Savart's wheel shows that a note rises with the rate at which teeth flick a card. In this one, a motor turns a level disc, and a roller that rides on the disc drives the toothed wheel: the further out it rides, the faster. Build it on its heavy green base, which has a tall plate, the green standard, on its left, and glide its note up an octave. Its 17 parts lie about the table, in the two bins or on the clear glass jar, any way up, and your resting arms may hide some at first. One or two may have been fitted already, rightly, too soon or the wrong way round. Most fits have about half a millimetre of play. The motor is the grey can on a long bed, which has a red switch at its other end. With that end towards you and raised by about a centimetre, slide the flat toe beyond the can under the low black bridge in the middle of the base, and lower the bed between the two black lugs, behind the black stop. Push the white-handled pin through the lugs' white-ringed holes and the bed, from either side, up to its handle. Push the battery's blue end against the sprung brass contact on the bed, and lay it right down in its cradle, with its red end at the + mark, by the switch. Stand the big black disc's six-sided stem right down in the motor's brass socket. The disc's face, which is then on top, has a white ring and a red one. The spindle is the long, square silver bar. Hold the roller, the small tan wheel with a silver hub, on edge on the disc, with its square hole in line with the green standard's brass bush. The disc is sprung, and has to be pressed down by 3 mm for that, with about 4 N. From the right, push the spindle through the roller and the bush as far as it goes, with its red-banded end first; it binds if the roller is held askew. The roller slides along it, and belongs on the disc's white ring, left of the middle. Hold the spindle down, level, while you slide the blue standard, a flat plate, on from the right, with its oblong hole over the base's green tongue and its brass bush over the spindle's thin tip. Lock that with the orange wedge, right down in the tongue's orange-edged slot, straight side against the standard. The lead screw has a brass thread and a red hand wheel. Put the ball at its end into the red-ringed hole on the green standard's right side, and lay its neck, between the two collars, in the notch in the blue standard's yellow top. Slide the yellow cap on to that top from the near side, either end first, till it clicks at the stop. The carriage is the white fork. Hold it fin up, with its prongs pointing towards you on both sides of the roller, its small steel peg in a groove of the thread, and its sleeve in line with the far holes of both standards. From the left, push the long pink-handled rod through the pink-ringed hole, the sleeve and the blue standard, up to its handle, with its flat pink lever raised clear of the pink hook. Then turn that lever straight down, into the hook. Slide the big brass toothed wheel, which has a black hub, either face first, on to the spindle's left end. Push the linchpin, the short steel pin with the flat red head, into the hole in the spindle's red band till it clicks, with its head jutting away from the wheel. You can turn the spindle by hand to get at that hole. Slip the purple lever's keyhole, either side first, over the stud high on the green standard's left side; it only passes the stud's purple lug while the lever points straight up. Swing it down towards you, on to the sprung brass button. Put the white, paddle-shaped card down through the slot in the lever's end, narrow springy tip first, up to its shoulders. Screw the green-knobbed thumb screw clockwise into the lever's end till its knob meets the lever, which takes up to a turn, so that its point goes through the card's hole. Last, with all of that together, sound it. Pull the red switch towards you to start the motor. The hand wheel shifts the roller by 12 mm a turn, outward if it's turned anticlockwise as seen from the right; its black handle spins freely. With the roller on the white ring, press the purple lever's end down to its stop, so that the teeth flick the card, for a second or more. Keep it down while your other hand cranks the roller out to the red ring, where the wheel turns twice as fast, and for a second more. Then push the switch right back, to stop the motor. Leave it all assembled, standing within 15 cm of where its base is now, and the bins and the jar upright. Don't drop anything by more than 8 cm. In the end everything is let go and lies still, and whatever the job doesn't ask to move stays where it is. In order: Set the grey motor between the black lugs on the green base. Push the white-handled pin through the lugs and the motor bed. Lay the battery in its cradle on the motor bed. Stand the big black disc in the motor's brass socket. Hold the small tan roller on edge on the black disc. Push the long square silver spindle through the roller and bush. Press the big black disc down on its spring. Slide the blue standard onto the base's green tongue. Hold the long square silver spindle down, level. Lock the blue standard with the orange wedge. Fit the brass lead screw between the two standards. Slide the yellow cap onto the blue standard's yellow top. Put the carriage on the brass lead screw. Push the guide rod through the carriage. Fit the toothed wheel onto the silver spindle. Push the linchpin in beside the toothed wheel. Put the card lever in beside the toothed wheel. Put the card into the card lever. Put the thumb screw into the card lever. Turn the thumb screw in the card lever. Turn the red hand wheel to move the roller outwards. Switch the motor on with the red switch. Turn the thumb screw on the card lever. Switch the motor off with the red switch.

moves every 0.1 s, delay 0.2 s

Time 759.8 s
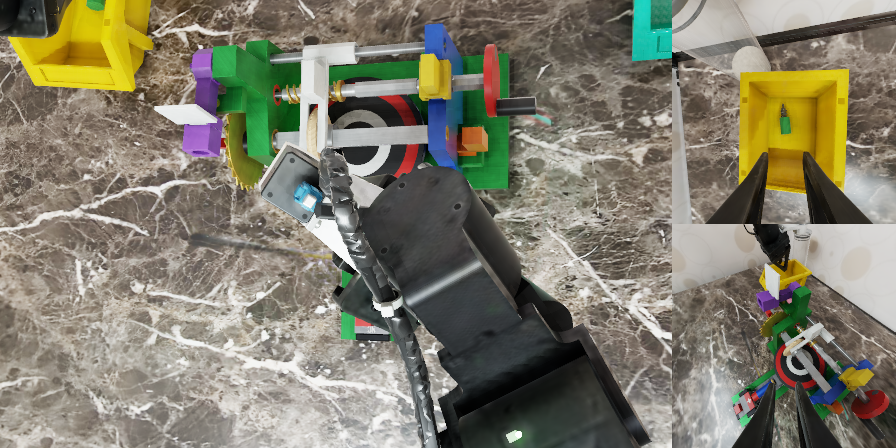C571 R458627263436558551561498579022 L375652321492590542598514489036

L495529499494500499500
L495532498494500499500
L495531499494500499500
L495526498495500499500
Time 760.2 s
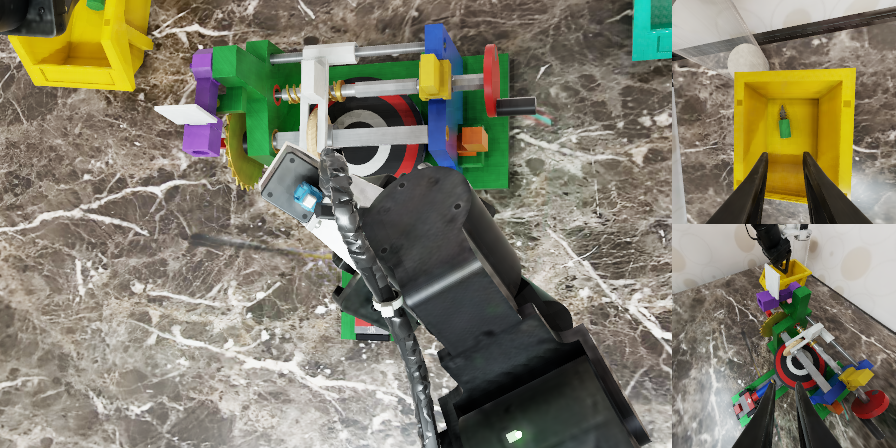C571 R458627263436558551561498579022 L375655322492590542598514488036

L496524496494500499500
L496522495494500500500
L496522495494500500500
L496522495494500499500
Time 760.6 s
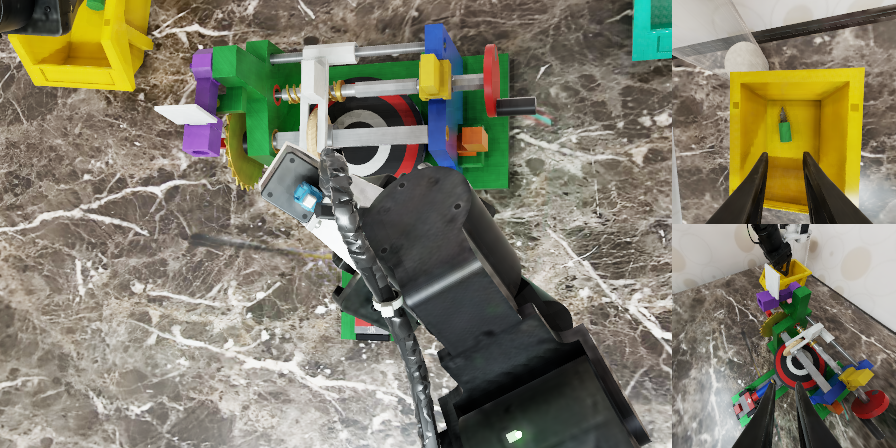C571 R458627263436558551561498579022 L375656323492590542598514489036

L497522495494501499500
L497519495495501499500
L497511496496501500500
L499503497
L501500497
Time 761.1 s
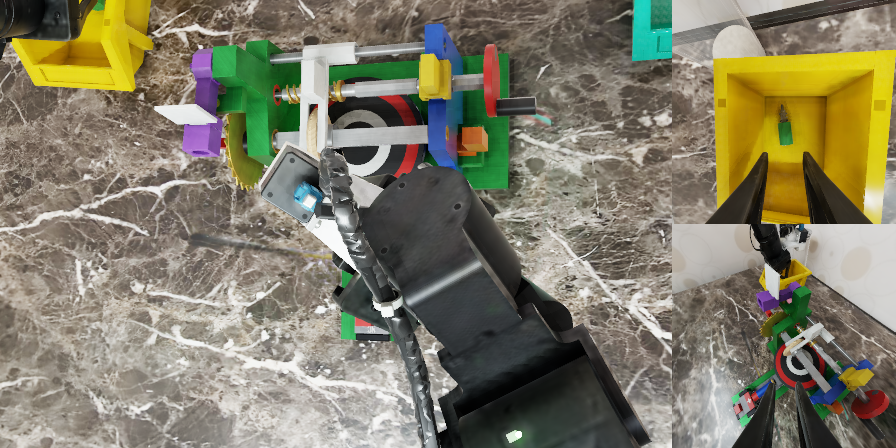C571 R458627263436558551561498579022 L374661322492592539598513488036

L501500498
hold
hold
hold
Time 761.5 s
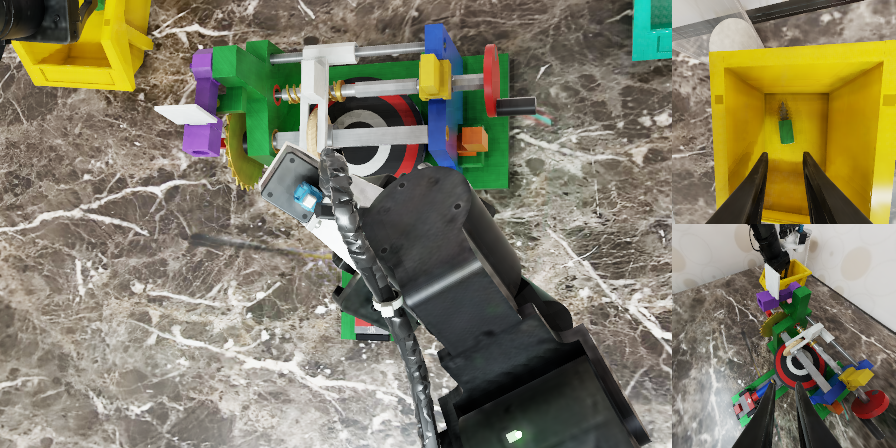C571 R458627263436558551561498579022 L373662322492592537598513487036

hold
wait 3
L501504502499499500500
L501507504498499500500
L500511505497498500500
